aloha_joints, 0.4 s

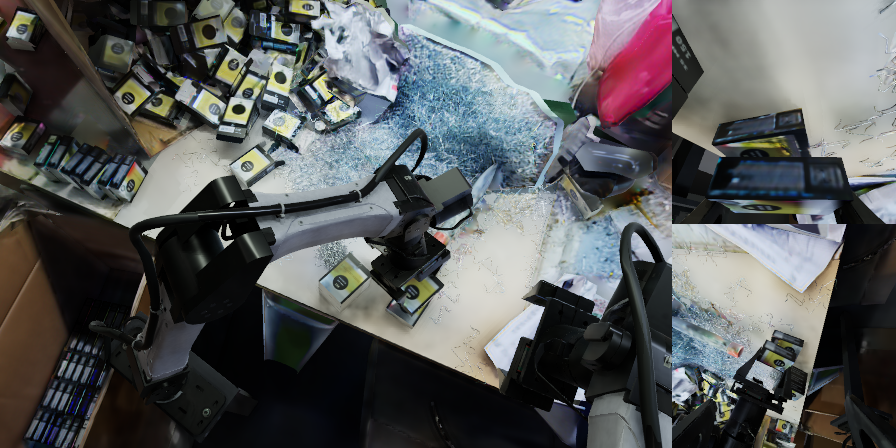R joints 3 90 87 -74 -17 81, 319 -163 201, 21 31 -93, -94 -21 -28, 91. L joints -28 120 92 -56 20 -103, 349 -15 56, -6 -35 -94, 97 -25 4, 67. Camera 89 -42 800, 34 24 -91, 58 -81 0
[-0.482, 2.092, 1.603, -0.973, 0.348, -1.803, 0.73, 0.051, 1.564, 1.511, -1.288, -0.289, 1.411, 0.99]

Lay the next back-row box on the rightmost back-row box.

[-0.481, 2.111, 1.561, -0.939, 0.401, -1.809, 0.69, 0.051, 1.564, 1.511, -1.288, -0.289, 1.411, 1.00]
